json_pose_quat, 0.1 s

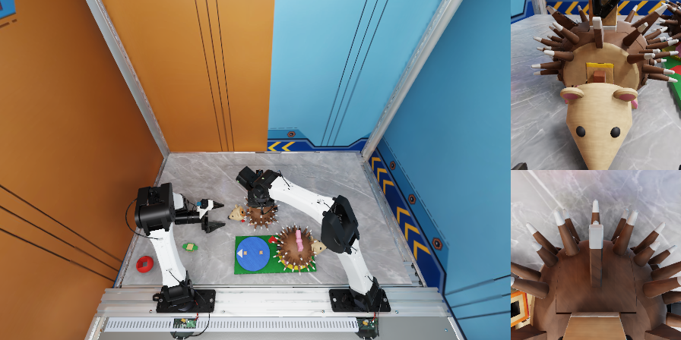R 346 40 118, 35 1 -94, 5 -100 0, 31. L 323 208 48, 16 -97 -17, -99 -16 -2, 90. Camera -124 56 884, 65 0 -76, 0 -100 -1
{"right": {"position": [0.346, 0.040, 0.118], "rotation": [0.003, -0.984, -0.023, -0.177], "gripper": 0.031}, "left": {"position": [0.323, 0.208, 0.048], "rotation": [0.412, 0.577, -0.500, 0.497], "gripper": 0.090}}

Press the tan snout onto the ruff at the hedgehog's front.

{"right": {"rotation": [0.003, -0.984, -0.022, -0.177], "gripper": 0.000}, "left": {"position": [0.330, 0.179, 0.044], "rotation": [0.415, 0.582, -0.511, 0.477]}}
